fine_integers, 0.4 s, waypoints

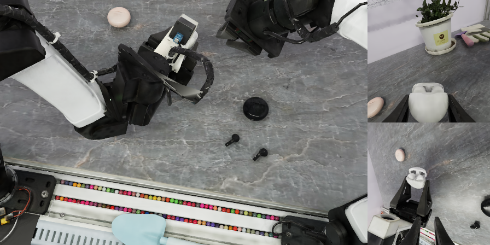R 274 -61 167, 24 54 -81, -14 -80 -58, 21. L 308 24 91, 95 -23 -19, -28 -91 -29, 49. Camera -148 -61 695, 43 8 -90, 17 -99 0
27385,-6065,16692,-25127,2790,-2523,2139,30751,2397,9091,-23046,6408,-19764,4915

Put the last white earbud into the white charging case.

27457,-6176,17179,-25165,2616,-2435,2096,39841,4074,6769,-27426,2119,-15342,729
